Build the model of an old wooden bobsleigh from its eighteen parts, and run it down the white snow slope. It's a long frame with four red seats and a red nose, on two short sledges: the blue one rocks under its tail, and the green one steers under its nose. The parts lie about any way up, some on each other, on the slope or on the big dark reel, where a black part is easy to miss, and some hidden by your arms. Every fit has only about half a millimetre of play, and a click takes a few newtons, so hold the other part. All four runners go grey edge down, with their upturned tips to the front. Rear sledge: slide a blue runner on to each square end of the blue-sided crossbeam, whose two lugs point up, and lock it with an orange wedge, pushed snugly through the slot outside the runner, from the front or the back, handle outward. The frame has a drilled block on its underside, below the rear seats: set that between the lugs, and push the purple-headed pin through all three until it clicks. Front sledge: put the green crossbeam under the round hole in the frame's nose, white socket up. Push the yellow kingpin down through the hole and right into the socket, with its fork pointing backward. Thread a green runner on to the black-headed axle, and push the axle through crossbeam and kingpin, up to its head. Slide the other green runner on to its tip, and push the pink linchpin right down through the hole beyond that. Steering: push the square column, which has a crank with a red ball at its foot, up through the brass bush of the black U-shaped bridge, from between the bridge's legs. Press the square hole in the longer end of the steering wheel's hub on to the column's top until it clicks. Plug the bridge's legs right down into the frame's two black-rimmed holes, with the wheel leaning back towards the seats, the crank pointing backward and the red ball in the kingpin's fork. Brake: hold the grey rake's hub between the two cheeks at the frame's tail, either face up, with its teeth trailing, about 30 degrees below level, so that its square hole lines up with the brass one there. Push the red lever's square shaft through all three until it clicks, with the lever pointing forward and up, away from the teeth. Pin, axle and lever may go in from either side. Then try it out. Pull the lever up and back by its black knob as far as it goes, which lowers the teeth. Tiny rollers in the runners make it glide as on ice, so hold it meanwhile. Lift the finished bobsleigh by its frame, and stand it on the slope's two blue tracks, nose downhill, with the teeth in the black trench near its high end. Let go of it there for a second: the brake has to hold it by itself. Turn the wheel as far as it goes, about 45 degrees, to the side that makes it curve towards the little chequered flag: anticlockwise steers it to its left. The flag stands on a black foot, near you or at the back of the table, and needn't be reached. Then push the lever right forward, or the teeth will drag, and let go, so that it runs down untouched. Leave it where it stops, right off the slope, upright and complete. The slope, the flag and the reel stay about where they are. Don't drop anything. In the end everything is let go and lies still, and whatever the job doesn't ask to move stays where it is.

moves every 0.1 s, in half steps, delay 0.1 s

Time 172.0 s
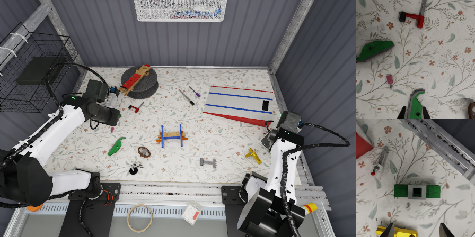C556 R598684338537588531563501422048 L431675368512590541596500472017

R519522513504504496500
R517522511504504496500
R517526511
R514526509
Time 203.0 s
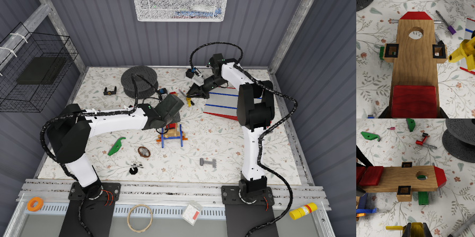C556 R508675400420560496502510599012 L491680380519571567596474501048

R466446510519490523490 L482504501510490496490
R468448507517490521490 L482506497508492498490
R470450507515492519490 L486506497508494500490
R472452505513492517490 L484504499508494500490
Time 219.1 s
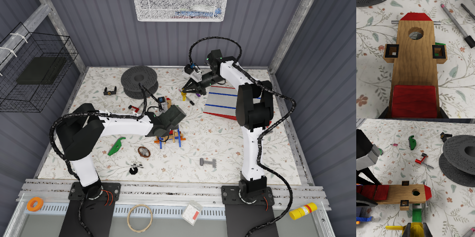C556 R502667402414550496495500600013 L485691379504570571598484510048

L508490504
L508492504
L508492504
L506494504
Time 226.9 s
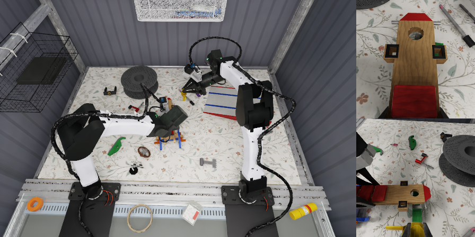C556 R502667402414550496495500600013 L486690378503570572599487509048

L504492506
L504494504
L506494504
L508496498
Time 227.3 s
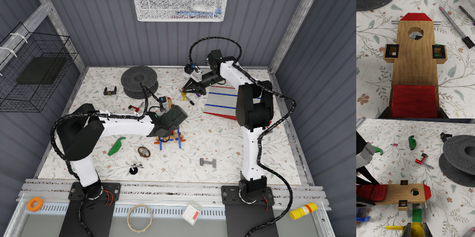C556 R502667402414550496495500600013 L486690378502569572599487510048

L510496494
L510498490
L507500488
L504500490
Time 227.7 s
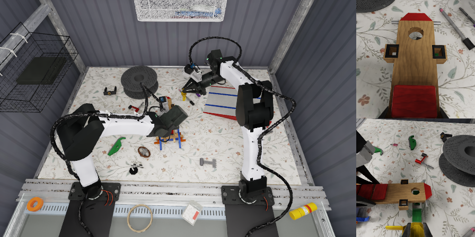C556 R502667402414550496495500600013 L486689379502569573599487510048

L500502492
L498504492
L496506492
L496508492
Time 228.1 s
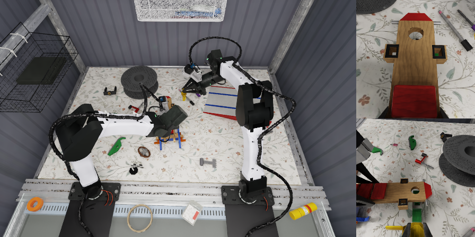C556 R502667402414550496495500600013 L486688378502568573599486510048

L496510492
L498510492
L498512490
L498512492
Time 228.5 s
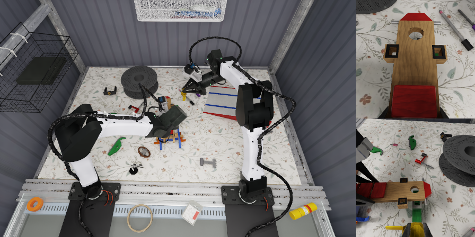C556 R502667402414550496495500600013 L485688378503568573598486510048

L498512492
L500512492
L498512492
L498512492
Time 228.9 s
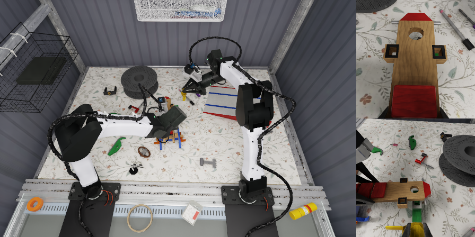C556 R502667402414550496495500600013 L485689378503568573598486510048

L496514492
L496514492
L496514492
L498512492
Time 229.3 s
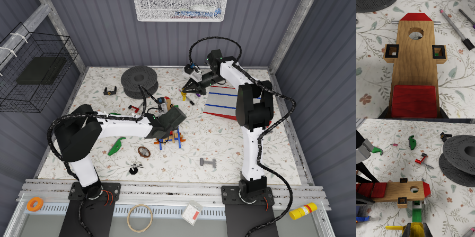C556 R502667402414550496495500600013 L485689378503568574598485510048

L498512492
L498512492
L498510494
L500508494
L502504496
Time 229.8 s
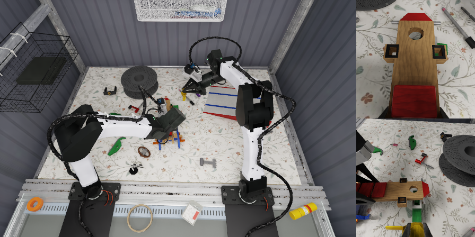C556 R502667402414550496495500600013 L484690377503568573598486510048

L502504496
L502502498
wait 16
L502500498500500504490
L506498496
L504496498498500508490
L504494498498500510490
L504494498499500512490
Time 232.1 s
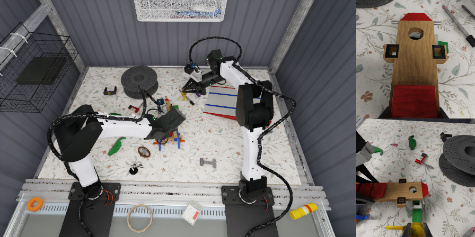C556 R502667402414550496495500600013 L484691377502569572598486510048

L506494500501500512490
L506494502502500510490
L504496504502498510490
L502498508502498508490
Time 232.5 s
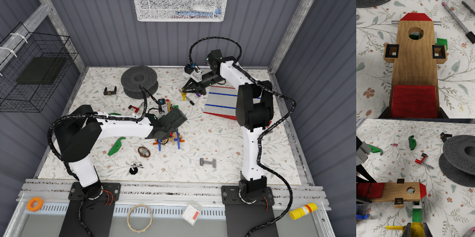C556 R502667402414550496495500600013 L484690376502570571599488509048

L502496510504498508490
L502498510504498508490
L500500508504498506490
L500500504502498506490
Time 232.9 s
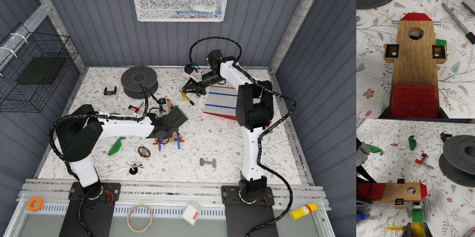C556 R502667402414550496495500600013 L485690376501570572599489509048

hold
hold
hold
hold
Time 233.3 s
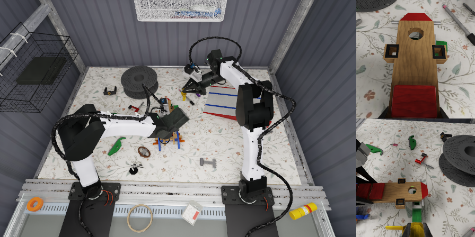C556 R502667402414550496495500600013 L485690377498569572599492510048

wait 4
L498500498
L496502498
L496502496
L494502494
L494502494
L492504494
L488504497
L486504499
L484506497
L484506497
L486508495
L486508495
L486510493
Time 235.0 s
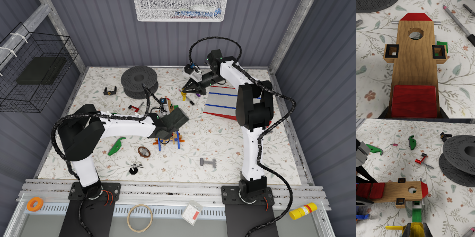C556 R502667402414550496495500600013 L485690377498569573599492510048

L484512493
L484514493
L484514493
L484516493
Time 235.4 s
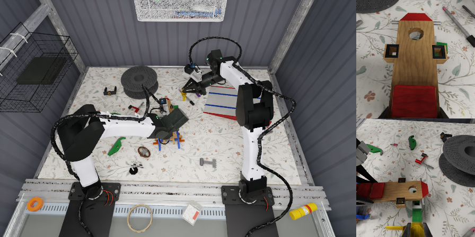C556 R502667402414550496495500600013 L485690377499568573599491510048

L484518493
L486518491
L486520491
L486520491
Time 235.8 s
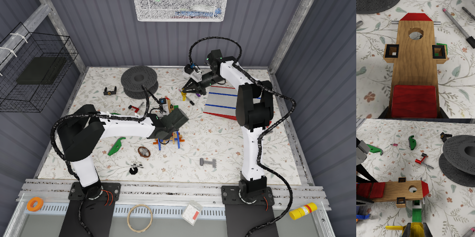C556 R502667402414550496495500600013 L485690377499567574599490511048

L486518491
L486520491
L486520491
L486520491494502504490
L486518491492502504490
L486518491492502506490
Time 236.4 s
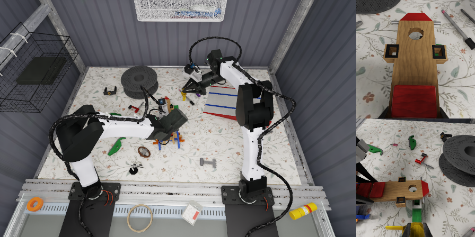C556 R502667402414550496495500600013 L484689377500566575599488510048

L486518491492502508490
L488518493494502508490
L486516493494500508490
L488516493494500508490
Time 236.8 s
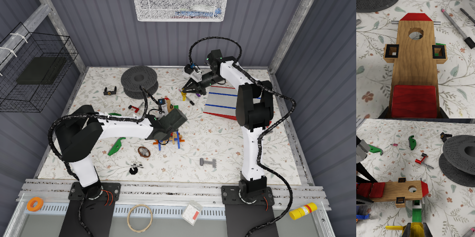C556 R502667402414550496495500600013 L484690377501567574599487510048

L488514493494500508490
L490514494494500508490
L490514494496500508490
L490514494496500508490
L488514495496500508490
L490514494496500508490
L490514494496500508490
L490512494496500508490
L490512494496500508490
L490512494496500508490
L490514494496500508490
L490514494496500508490
L490514494496500508490
L490514494496500508490
L490514494496500508490
L490512494496500508490
L492510496496500508490
L494506496496500508490
L496502498496500508490
L500498500496500508490
L500498502496500506490
L504498504
L512492501
